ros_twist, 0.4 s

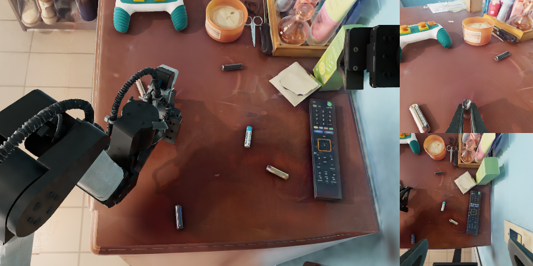R 280 -278 317, 47 -2 -88, 0 -100 2, 94. L 386 -12 38, 85 -39 -36, -42 -91 0, 9. Camera 10 -6 732, 39 -8 -92, -4 -100 7

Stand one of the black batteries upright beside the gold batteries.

right_twist: {linear: {x: 0.000, y: 0.000, z: 0.000}, angular: {x: 0.00, y: 0.00, z: 0.00}}
right_gripper: {position: 0.094}
left_twist: {linear: {x: 0.000, y: 0.001, z: -0.003}, angular: {x: -0.01, y: 0.00, z: 0.00}}
left_gripper: {position: 0.000}
